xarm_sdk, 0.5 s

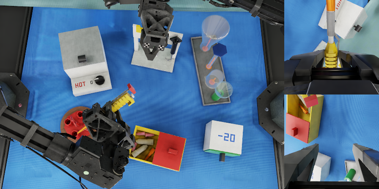R 98 -11 246, -44 14 -89, 89 -2 -45, 43. L -31 85 150, 81 13 -57, 41 57 71, 26. Camera -180 4 819, 27 0 -96, 3 -100 1
right.set_servo_cartesian([97.9, -11.5, 245.6, -153.0, -6.4, 85.2])
right.set_gripper_position(543)
left.set_servo_cartesian([-31.5, 85.2, 149.7, 128.6, 24.0, 117.2])
left.set_gripper_position(321)

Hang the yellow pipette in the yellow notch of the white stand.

right.set_servo_cartesian([52.7, 10.5, 232.8, -150.1, -2.5, 98.9])
right.set_gripper_position(550)
left.set_servo_cartesian([-19.1, 44.4, 160.8, 120.8, 22.7, 109.6])
left.set_gripper_position(3)
